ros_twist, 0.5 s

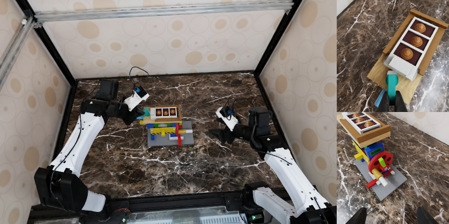R 272 -178 200, 56 65 -51, 75 -66 0, 61. L 338 129 236, 34 -61 -72, -87 -50 2, 9. Camera -113 46 927, 54 -4 -84, -7 -100 0

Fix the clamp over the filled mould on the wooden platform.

right_twist: {linear: {x: 0.000, y: 0.000, z: 0.000}, angular: {x: 0.00, y: 0.00, z: 0.00}}
right_gripper: {position: 0.062}
left_twist: {linear: {x: 0.016, y: 0.005, z: 0.001}, angular: {x: 0.00, y: 0.02, z: -0.64}}
left_gripper: {position: 0.000}
